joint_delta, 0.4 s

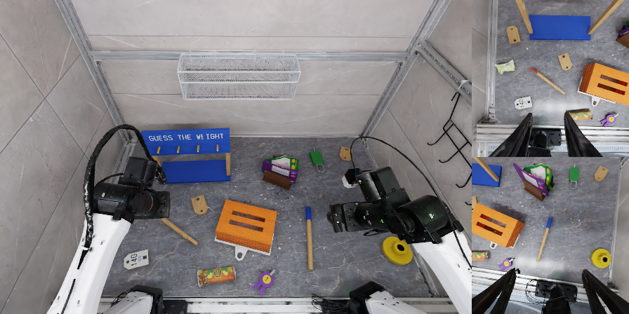R joints 23 57 74 -80 7 12, 197 -246 264, 47 7 -88, 14 -99 -1, 92. L joints -9 63 75 -78 -3 -11, 229 279 250, 43 -1 -90, 4 -100 3, 43. Camera -121 65 891, 64 -1 -77, -1 -100 1

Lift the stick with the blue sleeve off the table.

R473633534515477522455 L522599466558492322499
